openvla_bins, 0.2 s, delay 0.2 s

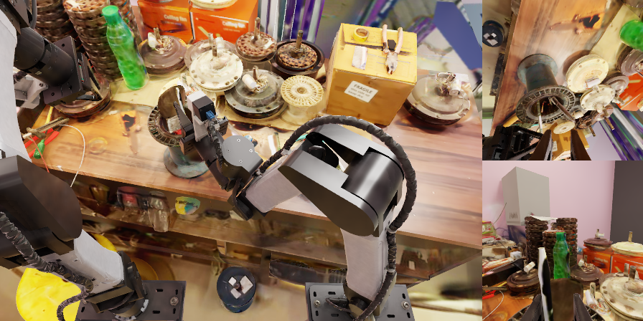R -117 -115 633, -54 -81 22, 83 -47 30, 28. L -269 -126 567, 20 19 96, -28 -93 24, 18. Camera 686, 1 -55 -84

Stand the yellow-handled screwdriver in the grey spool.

128 129 129 127 129 128 82 128 128 128 128 128 128 50
